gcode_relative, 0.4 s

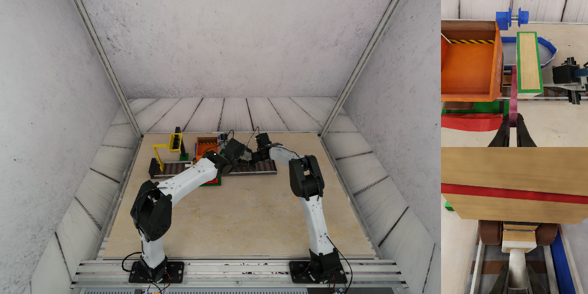R 489 -28 39, 6 82 -57, 99 4 15, 17. L 405 46 190, 71 1 -71, 3 -100 1, 8. Camera -125 54 880, 66 1 -75, 0 -100 -1

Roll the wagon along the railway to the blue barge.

T1 G91 G1 X0.1 Y-1.2 Z-1.9 A-0.6 B0.2 C-0.4 S10.3
T2 G91 G1 X16.1 Y1.3 Z14.6 A-0.2 B-0.1 C0.0 S4.7
